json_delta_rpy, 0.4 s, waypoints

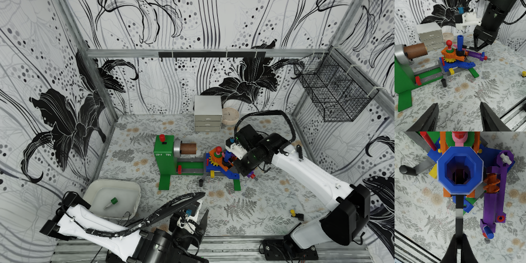R 263 -122 184, 22 17 -96, 61 -79 0, 7. L 75 56 259, 82 -44 -36, -47 -88 0, 50. Camera -125 60 884, 64 -1 -77, -1 -100 0

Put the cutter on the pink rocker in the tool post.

{"right": {"position": {"x": 8.3, "y": 6.6, "z": 0.2}, "rotation": {"roll": -0.1, "pitch": -0.3, "yaw": 0.2}, "grip": 0.00}, "left": {"position": {"x": -0.6, "y": -0.9, "z": 0.6}, "rotation": {"roll": 0.3, "pitch": -0.2, "yaw": 0.1}, "grip": 0.52}}
